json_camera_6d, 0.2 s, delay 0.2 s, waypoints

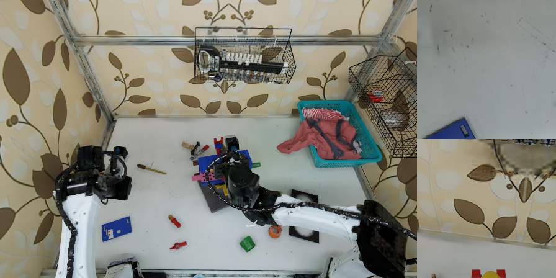R 52 26 759, -19 -72 67, 98 -15 11, 10. L -265 151 760, 9 21 97, 99 10 -11, 15. Camera 893, -2 -63 -78
{"right": {"position": [0.052, 0.026, 0.759], "rotation": [-0.017, -0.675, -0.737, 0.982, -0.148, 0.113], "gripper": 0.010}, "left": {"position": [-0.265, 0.151, 0.760], "rotation": [0.123, -0.972, 0.198, 0.989, 0.102, -0.112], "gripper": 0.015}}

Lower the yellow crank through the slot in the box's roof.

{"right": {"position": [0.054, 0.033, 0.764], "rotation": [-0.021, -0.680, -0.733, 0.981, -0.154, 0.114], "gripper": 0.000}, "left": {"position": [-0.264, 0.151, 0.760], "rotation": [0.118, -0.972, 0.203, 0.989, 0.097, -0.112], "gripper": 0.015}}
